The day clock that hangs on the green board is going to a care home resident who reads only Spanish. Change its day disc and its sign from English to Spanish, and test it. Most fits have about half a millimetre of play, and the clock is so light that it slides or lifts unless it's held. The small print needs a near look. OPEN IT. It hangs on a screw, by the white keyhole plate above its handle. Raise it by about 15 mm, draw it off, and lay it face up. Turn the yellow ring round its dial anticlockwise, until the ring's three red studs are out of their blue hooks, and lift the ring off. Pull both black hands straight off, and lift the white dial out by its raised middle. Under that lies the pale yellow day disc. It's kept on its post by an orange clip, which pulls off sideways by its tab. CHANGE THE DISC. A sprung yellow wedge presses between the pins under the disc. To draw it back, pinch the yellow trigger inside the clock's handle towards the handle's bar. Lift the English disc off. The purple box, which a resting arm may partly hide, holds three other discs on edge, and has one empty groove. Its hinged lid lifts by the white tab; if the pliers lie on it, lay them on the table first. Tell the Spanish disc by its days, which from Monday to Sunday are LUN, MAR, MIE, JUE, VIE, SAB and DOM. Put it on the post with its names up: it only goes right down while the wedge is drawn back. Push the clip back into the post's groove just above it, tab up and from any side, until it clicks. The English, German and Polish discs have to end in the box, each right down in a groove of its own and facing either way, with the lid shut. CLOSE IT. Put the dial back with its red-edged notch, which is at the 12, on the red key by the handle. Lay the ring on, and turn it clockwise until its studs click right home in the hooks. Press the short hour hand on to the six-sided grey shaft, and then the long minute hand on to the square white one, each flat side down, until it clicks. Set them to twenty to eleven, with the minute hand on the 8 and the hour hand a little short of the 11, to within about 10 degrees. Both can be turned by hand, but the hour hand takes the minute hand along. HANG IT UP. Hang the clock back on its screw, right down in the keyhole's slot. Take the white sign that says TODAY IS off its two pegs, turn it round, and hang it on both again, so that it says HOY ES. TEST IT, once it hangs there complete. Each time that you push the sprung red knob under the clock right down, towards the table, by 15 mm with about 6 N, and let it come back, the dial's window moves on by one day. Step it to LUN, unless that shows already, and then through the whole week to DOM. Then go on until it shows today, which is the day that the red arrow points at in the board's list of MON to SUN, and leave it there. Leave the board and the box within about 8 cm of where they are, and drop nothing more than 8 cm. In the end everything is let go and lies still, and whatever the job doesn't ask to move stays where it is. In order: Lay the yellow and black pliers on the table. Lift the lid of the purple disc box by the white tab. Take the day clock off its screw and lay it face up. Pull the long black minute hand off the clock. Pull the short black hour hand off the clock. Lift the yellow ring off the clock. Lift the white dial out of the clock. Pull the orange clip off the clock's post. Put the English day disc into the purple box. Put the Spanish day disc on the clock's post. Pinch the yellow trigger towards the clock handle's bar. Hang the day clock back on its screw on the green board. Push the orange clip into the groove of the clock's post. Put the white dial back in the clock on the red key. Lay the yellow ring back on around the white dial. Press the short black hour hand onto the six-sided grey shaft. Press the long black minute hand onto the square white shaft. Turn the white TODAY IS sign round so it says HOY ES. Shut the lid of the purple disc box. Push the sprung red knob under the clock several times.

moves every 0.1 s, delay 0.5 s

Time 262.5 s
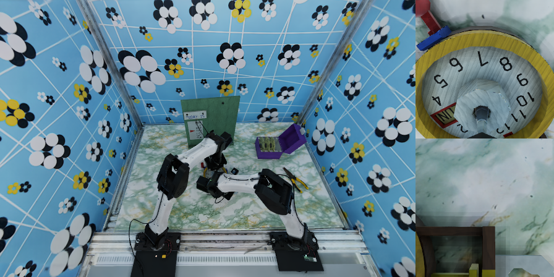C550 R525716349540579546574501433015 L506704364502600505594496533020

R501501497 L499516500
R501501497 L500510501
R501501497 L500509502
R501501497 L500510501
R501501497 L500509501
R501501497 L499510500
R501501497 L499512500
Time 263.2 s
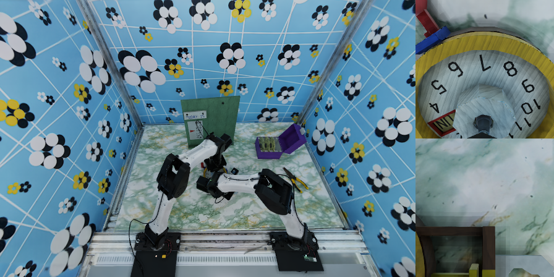C550 R525716349540579546574501433015 L505708364502600505594497533020

R501501497 L499511500
R501501497 L499509500
R501501497 L499507501
R501501497 L498507500
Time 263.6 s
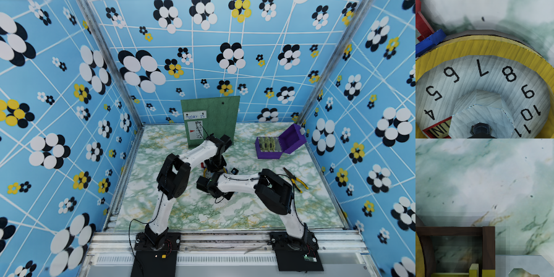C550 R525716349540579546574501433015 L506709364502600506594496533020

R501501497 L498506500
R501501497 L498506500
R501501497 L498505500
R501501497 L499503500
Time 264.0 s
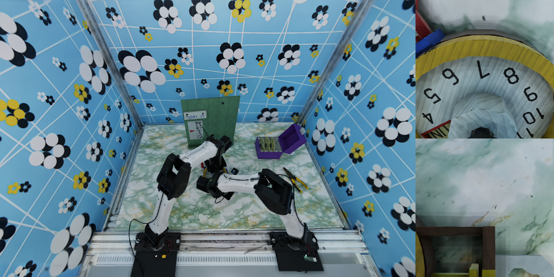C550 R525716349540579546574501433015 L506710364502600505594496533020

R501501497
R501501497
R501501497
R501501497 L499500499499493501490
R501501497 L499500499499485500490
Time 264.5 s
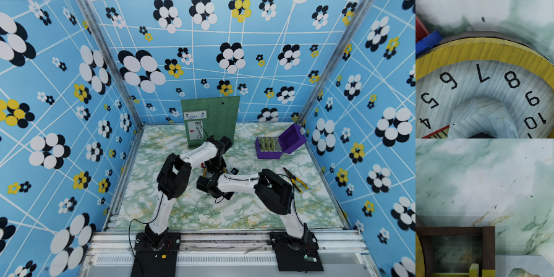C550 R525716349540579546574501433015 L506712364503600506594496533020

R501501497 L499500500500479500490
R501501497 L500500501500476500490
R500501497 L500500500500475500490
R501501497 L499500500500474500490
R501501497 L500499501500473500490
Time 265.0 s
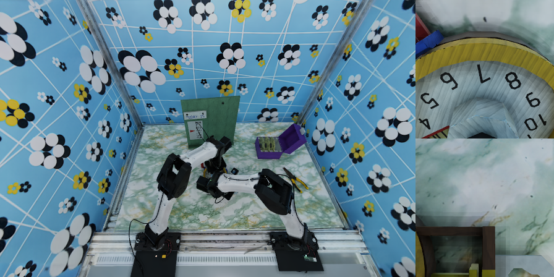C550 R525716349540579546574501433015 L505712364502600506593496536020

R501501497 L499499501500473500490
R501501497 L500499501500473500490
R501501497 L500499502500473500490
R501501497 L501498502501473500490
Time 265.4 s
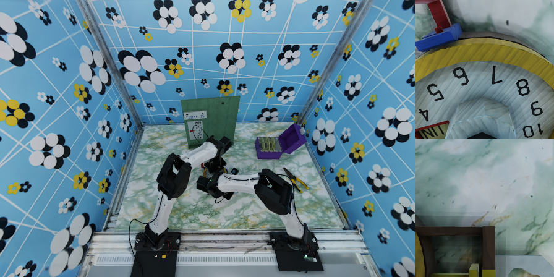C550 R525716349540579546574501433015 L505712364501600506583496555020

R501501497 L501498503501472500490
R501501497 L501499503501480500490
R501501497 L501498502501487500490
R501501497 L501498503501494500490
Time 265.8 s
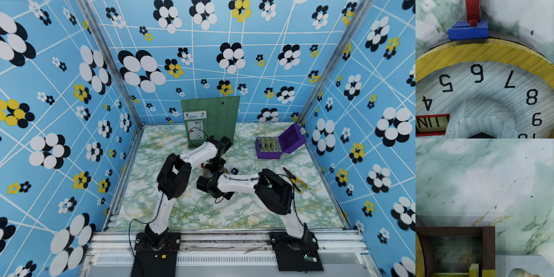C550 R525716349540579546574501433015 L505712364500600506566496575020

R501501497 L501499503501497500490
R501501497 L501498503501498500521
R501501497 L501498503501499500521
R501501497 L501499502501499500518
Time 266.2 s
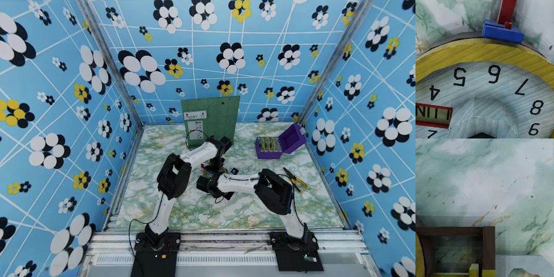C550 R525716349540579546574501433015 L505712364499600506549496587020

R501501497 L501498502
R501501497 L500497501
R501501497 L501497501
R501501497 L501489501
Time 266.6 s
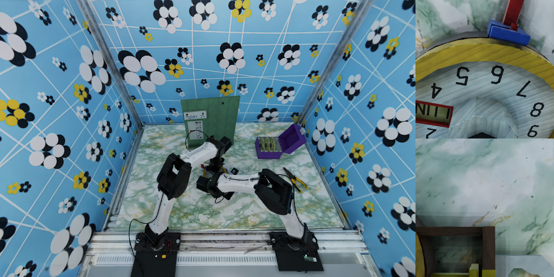C550 R525716349540579546574501433015 L505712364499600506544496589030

R501501497 L500480500
R501501497 L499474499
R501501497 L497472496
R501501497 L496479495
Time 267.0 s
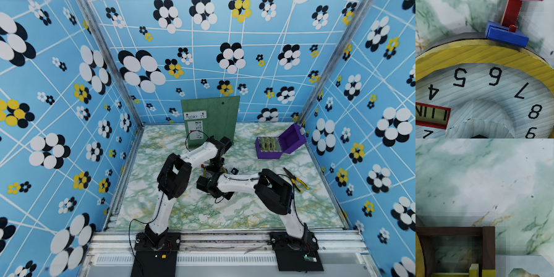C550 R525716349540579546574501433015 L505712364498600506544495590039

R501501497 L495486494
R501501497 L495492493
R501501497 L496493495
R501501497 L498493496
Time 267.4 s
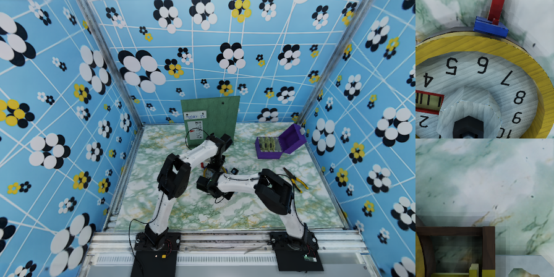C550 R525716349540579546574501433015 L506709366500600508544493590039

R501501497 L498493497
R501501497 L499493498
R501501497 L499494499
R501501497 L500494500
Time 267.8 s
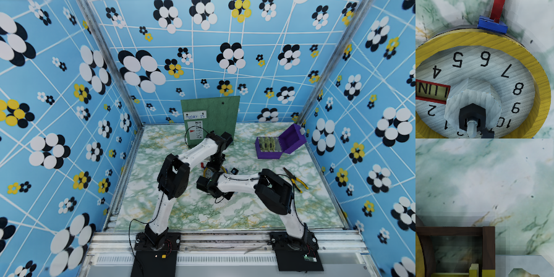C550 R525716349540579546574501433015 L506705365499600507544495590039

R501501497 L501494500
R501501497 L501495500
R501501497 L501495500
R501501497 L501497500
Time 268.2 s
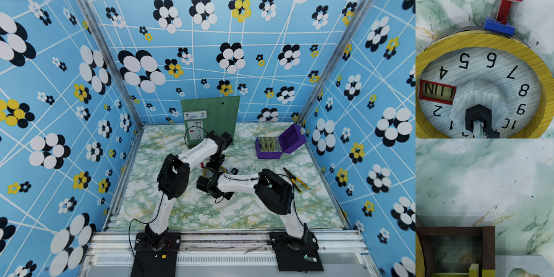C550 R525716349540579546574501433015 L505705365498600505544496590039

R501501497
R501501497
R501501497
R501501497 L494502504500508500500
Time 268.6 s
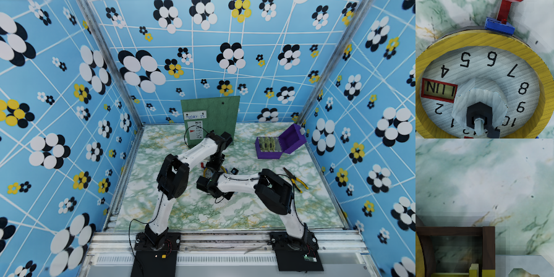C550 R525716349540579546574501433015 L505704364498600506544496590039

R501501497 L488503508500517500500
R501501497 L483504511500524500500
R501501497 L479505513500527500500
R501501497 L478507513500529501500
R501501497 L479509512500531501500
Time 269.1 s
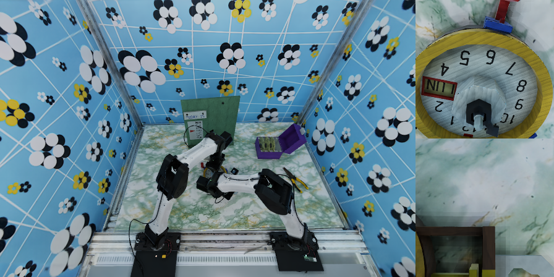C550 R525716349540579546574501433015 L505703364498600506544495590039

R501501497 L480509512500532501500
R501501497 L479509512500532500500
R501501497 L479508513500532500500
R501501497 L479509513500532500500
